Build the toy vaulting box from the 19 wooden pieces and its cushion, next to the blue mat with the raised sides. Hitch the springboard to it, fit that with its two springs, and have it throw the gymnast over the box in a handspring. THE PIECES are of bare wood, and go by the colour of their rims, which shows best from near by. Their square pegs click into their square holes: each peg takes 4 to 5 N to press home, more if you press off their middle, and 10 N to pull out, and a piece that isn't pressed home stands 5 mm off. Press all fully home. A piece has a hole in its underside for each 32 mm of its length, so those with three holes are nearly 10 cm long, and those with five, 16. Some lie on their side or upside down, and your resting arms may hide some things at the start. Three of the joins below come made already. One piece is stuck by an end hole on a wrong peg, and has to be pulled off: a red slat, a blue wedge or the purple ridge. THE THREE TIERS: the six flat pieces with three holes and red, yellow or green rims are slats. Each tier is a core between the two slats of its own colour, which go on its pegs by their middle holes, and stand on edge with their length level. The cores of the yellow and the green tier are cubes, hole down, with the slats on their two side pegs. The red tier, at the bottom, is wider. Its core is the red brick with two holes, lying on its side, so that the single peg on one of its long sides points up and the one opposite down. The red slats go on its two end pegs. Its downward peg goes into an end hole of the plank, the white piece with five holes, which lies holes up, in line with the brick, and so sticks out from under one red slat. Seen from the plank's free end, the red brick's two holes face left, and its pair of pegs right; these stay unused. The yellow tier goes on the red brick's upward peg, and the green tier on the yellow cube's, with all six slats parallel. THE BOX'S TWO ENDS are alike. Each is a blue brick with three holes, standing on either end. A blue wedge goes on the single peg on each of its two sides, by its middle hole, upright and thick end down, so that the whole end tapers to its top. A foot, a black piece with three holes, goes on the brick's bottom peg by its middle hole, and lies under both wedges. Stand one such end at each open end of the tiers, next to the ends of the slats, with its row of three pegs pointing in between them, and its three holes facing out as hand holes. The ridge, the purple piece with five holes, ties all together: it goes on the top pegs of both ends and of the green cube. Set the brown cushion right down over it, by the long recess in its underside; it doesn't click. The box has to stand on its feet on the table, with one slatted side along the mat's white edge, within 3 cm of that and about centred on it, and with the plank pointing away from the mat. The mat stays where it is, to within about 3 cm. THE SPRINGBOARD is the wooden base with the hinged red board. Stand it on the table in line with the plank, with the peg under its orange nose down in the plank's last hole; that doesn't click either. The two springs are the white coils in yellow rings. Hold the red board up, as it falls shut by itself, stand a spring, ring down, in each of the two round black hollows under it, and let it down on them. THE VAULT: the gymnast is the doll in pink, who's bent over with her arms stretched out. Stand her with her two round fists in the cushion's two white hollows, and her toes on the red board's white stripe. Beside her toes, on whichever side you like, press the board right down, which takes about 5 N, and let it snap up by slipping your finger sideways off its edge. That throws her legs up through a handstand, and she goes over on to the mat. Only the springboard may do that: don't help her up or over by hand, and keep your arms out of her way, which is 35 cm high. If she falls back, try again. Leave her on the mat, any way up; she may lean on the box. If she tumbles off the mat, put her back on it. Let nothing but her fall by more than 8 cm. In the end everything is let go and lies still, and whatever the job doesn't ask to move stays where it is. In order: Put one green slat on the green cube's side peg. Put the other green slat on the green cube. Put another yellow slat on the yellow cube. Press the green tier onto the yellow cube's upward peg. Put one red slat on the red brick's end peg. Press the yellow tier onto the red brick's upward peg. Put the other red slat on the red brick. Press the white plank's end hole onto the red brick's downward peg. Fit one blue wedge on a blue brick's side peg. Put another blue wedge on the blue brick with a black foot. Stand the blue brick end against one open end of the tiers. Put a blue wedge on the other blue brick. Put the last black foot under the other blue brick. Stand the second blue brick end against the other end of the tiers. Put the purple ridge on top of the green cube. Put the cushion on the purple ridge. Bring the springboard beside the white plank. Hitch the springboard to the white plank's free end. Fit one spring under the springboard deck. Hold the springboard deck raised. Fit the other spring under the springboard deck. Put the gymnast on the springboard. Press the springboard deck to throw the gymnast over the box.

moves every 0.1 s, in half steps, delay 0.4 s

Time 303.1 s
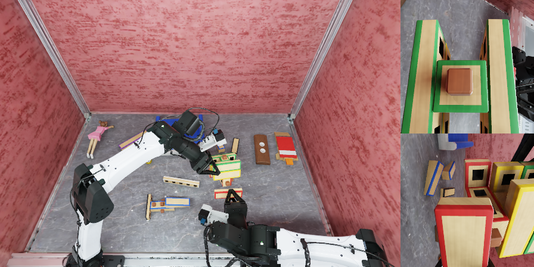C549 R527678334497527596499404527030 L513666354571567481519454413062

R500480502507504511490 L501528512503496508490
R500480500507504511490 L501528512503496508490
R500480500507504511490 L501528512503496508490
R502480502507504511490 L501528512503496508490
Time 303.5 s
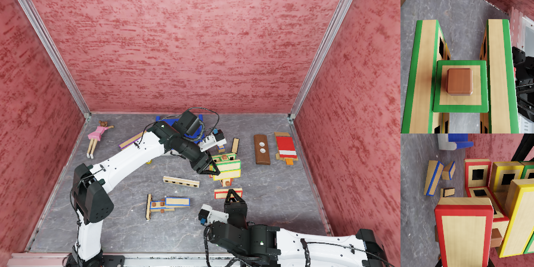C549 R527678334497527596499404527030 L513666354571567481520454413062

R502478502507504511490 L501526512501496508490
R500480502507504511490 L501522510501496506490
R500480500507504511490 L501514506
R500480500507504511490 L500504504
R502480502507504511490
R502478502507504511490
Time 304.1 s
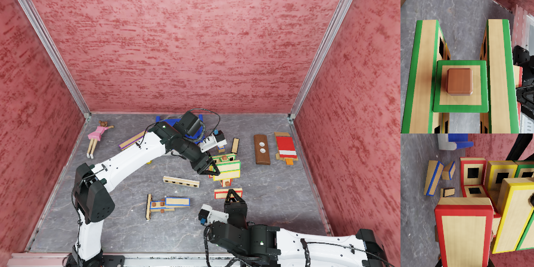C549 R527678334497527596499404527030 L513669355569570481522455414062

R500480502507504511490
R500480500507504511490
R500480500507504511490
R500480502507504511490
R502478502507504511490
R502478502507504511490
R500480500507504511490
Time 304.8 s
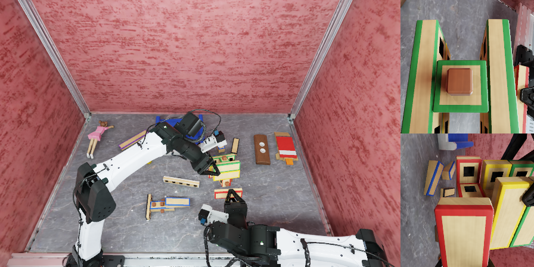C549 R527678334497527596499404527030 L513669355569570482523455414062

R500480500507504511490
R500480502507504511490
R502478502507504511490
R502478502507504511490
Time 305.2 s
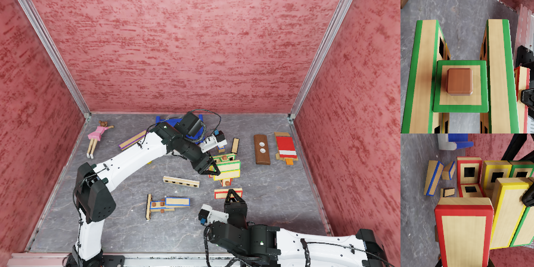C549 R527678334497527596499404527030 L514669355569570483523456413062

R500480500507504511490
R500480500507504511490
R500480502507504511490
R502478502507504511490
R502478502507504511490
R500480500507504511490
R500480500507504511490
R500480502507504511490
R502478502507504511490
R502478502507504511490
R500480502507504511490
R500480500507504511490
R500480500507504511490
R500480502507504511490
R502478502507504511490
R502478502507504511490
R500480500507504511490
R500480500507504511490
R500480502507504511490
R502478502507504511490
R502478502507504511490
R500480500507504511490
R500480500507504511490
R500480502507504511490
R502478502507504511490
R502478502507504511490
R500480500507504511490
R500480500507504511490
R500480502507504511490
R502478502507504511490
R502478502507504511490
R500480500507504511490
R500480500507504511490
R500480502507504511490
R502478502507504511490
R500478502507504511490
R500480500507504511490
R500480500507504511490
R500480502507504511490
R502478502507504511490
R500478502507504511490
R500480500507504511490
R500480500507504511490
R500480502507504511490
R502478502507504511490
R502478502507504511490
R500480500507504511490
R500480500507504511490
R502480502507504511490
R502478502507504511490
R500480502507504511490
R500480500507504511490
R500482504507504511490
R501486508507502511490
R499488514507500511490
R497488516507498511490
R491484513505498512490
R487482509505496514490
R485482509505494514490
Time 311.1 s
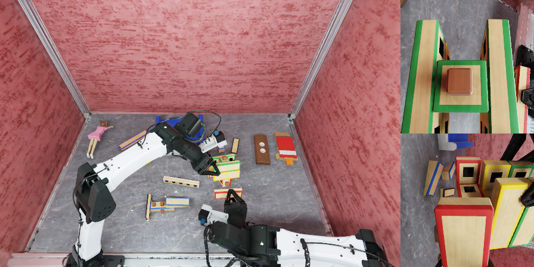C549 R528678334497526597498403526030 L514670355569570482523455414062

R489484507505496514490
R490482505505498514490
R488478501505498514490
R490480501503498514490
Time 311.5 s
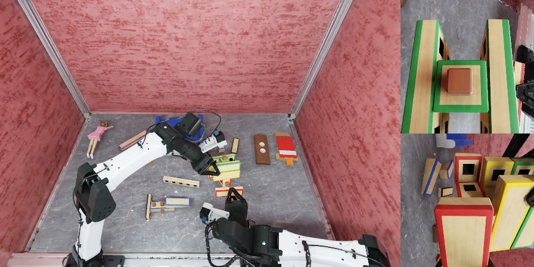C549 R528679336497525597497403525030 L514670355569570482523455414062

R490482501503498514490
R490482501503498514490
R492482501503500514490
R492480501503500516490
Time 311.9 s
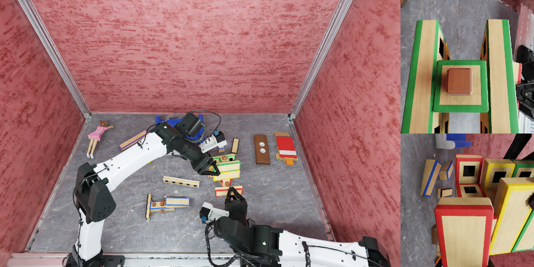C549 R528679337497525597497403524030 L514670355569570482523455414062

R492480501503500516490
R492480501503500516490
R492480501503500516490
R492480501503500516490
R492480501503500516490
R492480501503500516490
R492480501503500516490
R492480501503500516490
R494482501503500514490
R496484502503500510490
R496488502503500508490
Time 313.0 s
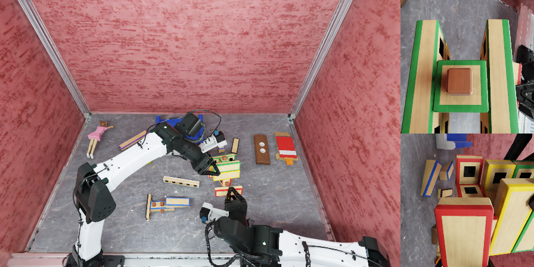C549 R528679337496525597497403524030 L514670355569570482523455414062

R496490500503500506490
R496490500
R498492500
R498492500
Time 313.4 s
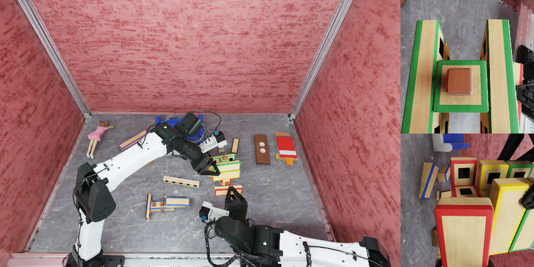C549 R527678337495523597501403524030 L514670355569570482523455414062

R498492500
R498492500
R498492502
R498492500
R498492500
R498492500
R500492502
R497494506
R493494511
R493498513 L500498498
R493500515 L501498494500502500490
R491508511 L506490479496508496490
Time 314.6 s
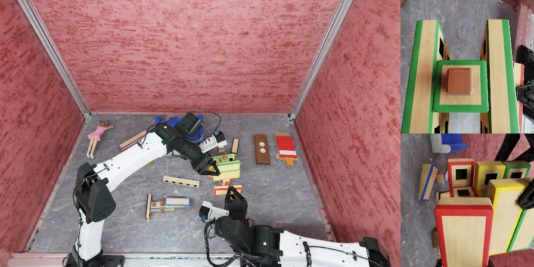C549 R527678337495523597502403523030 L514670355569570482523455414062

R491514507498498496490 L511482463491512493490
R499508506 L507486461490512495490
R509500509500502498490 L505492459486512497490
R515494511502504498490 L502496454484512499490
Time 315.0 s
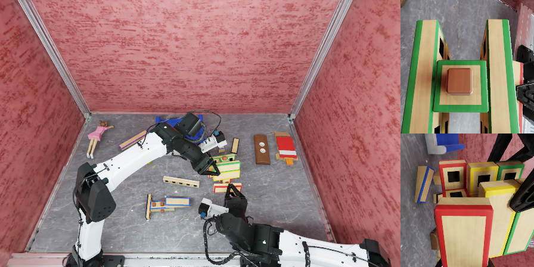C549 R526677339496522597505403522030 L514670355569570482523455414062

R519492510504506498490 L500500448480512502490
R523488512506508497490 L495506442476514504490
R527484512506510499490 L489512437475514508490
R527490510506512497490 L489508437474514506490
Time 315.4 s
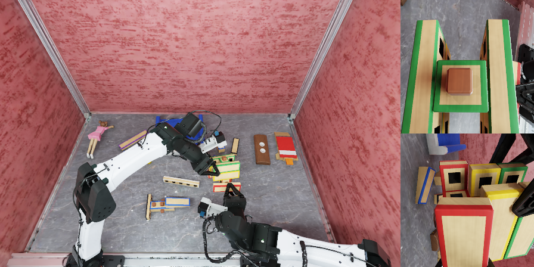C549 R526677340496523597504403523030 L513670356569571483524456413062

R529496508505514494490 L487502441476512506490
R529498508505514494490 L487504439474512506490
R531498507505514494490 L487504439474512506490
R519484508508512503490 L489514439475514508490
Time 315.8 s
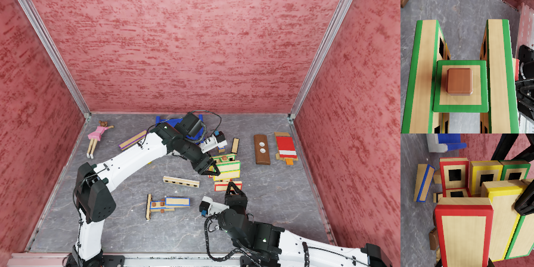C549 R527677340495523597502403524030 L514670356569570483523457413062

R509472507509510511490 L493522436475514510490
R511472507509510511490 L490524435475514510490
R511470509509510511490 L490524435473514510490
R515476511501502510490 L491518437475514510490
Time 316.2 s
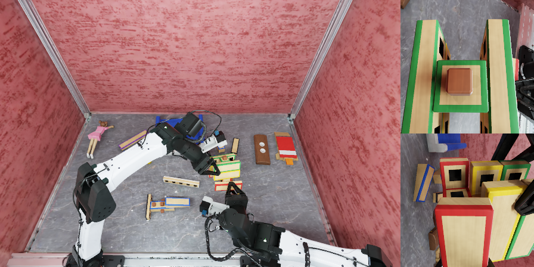C549 R527677340495523597502403523030 L514670356569570483523457413062

R521482514491494507490 L489512439475512508490
R517484513485488507490 L493508440476514506490
R513486511480484502490 L495504442476514504490
R509490509480482502490 L497500442478514502490
R509490509480480502490 L499496444480514500490
R500502504484484499490 L507482437479516494490
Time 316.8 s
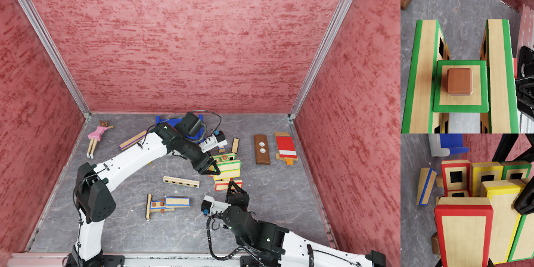C549 R528677341488528595504404529030 L514669356570570484523457413062

R492514501488488497490 L512472431479520490490
R494514501492494495490 L512472431477520490490
R498514502497494492490 L516464424477522486490
R502514502501494492490 L519458420476524482490
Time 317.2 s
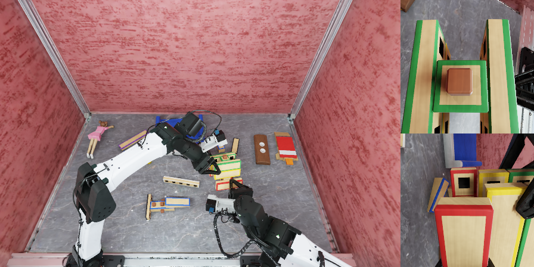C549 R528677342477538589502408540030 L514669357570570485523458412062

R506512503503494492490 L521452416474526480490
R506514501503494492490 L521452414474526480490
R502512504494498499490 L519452414474526480490
R500510504486502503490 L517454414474526482490
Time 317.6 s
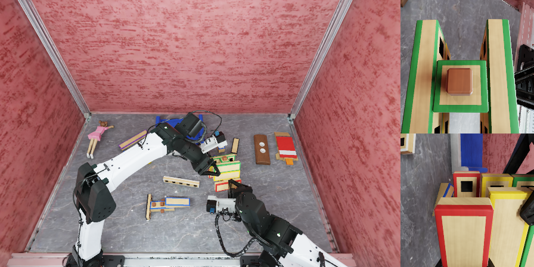C549 R527678342475540588500409542030 L514670355569571483523456413062

R498512500492508501490 L517454414474528482490
R498512498500514498490 L517454412474528480490
R502510500499512490490 L519452412476528480490
R506504503495506484490 L523450414476528480490
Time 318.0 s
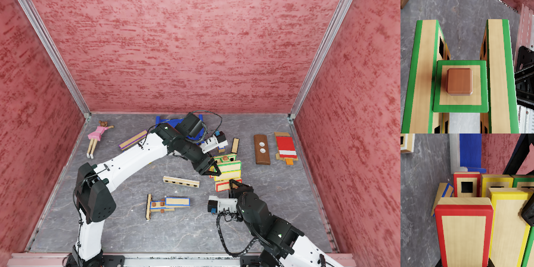C549 R528678342473540588501409542030 L514670355569570483524456413062

R508504505495500490490 L523448416478528478490
R508506503498498498490 L523448416476526478490
R508508503 L523448416476526478490
R506510501 L523450414476526480490
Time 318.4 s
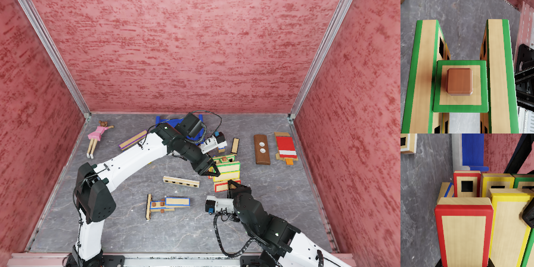C549 R527678342477542588500410543030 L513670355568571483524456414062

R504510502 L521450416476526480490
R504510502 L521452416476528480490
R504510502 L521452414476528480490
R504510502 L521450416476528480490
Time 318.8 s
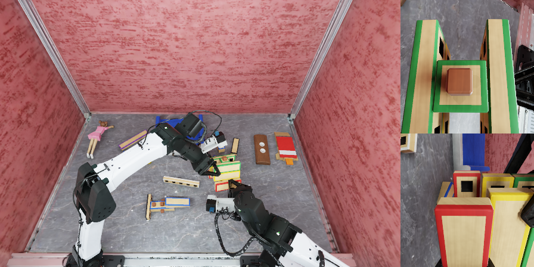C549 R527678342476542587501410544030 L514670355569570483524455414062

R504510502 L521450414476528480490
R504510502 L521450414476528480490
R502508502 L516460432483522483490
R502504502502500498490 L512470451487516487490
R500500502 L508480471491512493490
R498498500504498500490 L503488486496506496490
L501490490498506496490
R498494498 L498496500500502500490
R498494498 L495500508502500502490
R500492498504498502490 L491504515504498502490
R500492498 L492506519506496503490
R500492496 L490508523508496505490
R498492496 L488510527508494505490
R498490496 L487512533511492507490
R500488496 L485514537511490509490
R500488496 L483516542513490509490
R498488496 L483516540513490509490
R498488496 L483516540513490509490
R498488496 L483516542513490509490
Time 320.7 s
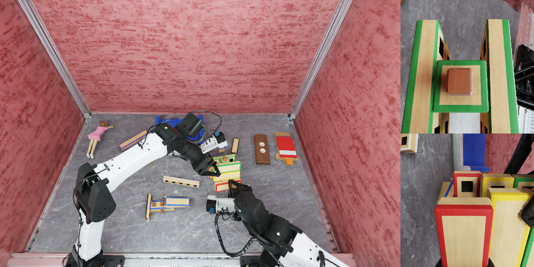C549 R527678342475542587500410544030 L514670355569571482524455414062

R498488496 L483516542513490509490
R498488496 L483516542513490509490
R498488498 L483516542511490509490
R498488498 L483516542511490509490
R498488498 L485514539511490507490
